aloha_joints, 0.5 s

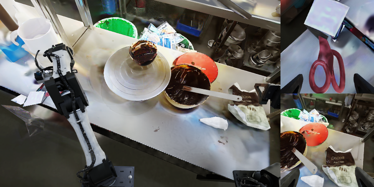R joints 22 54 64 -48 18 13, 278 -251 296, 82 1 -57, 1 -100 0, 94. L joints 26 149 132 -73 -35 -89, 404 613 26, -26 52 -82, 91 42 -2, 84. Camera 3 190 745, 46 0 -89, 2 -100 1
[0.450, 2.603, 2.298, -1.276, -0.615, -1.549, 0.90, 0.390, 0.936, 1.124, -0.834, 0.310, 0.220, 1.00]

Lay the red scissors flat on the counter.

[0.451, 2.643, 2.298, -1.252, -0.625, -1.563, 0.91, 0.390, 0.936, 1.124, -0.834, 0.310, 0.220, 1.00]
